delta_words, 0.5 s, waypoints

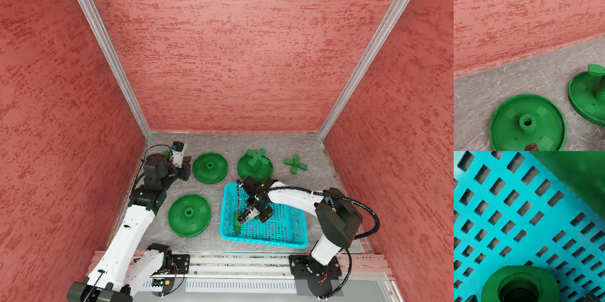R 147 851 319, -2 100 3, -59 -3 81, 75. L -151 589 440, 40 34 85, 91 0 -42, 1. Camera 878, 0 77 63, 100 0 0

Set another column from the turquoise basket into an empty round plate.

R right 5 down 5 near 5 tipnear 1 open 1 L right 0 open 1
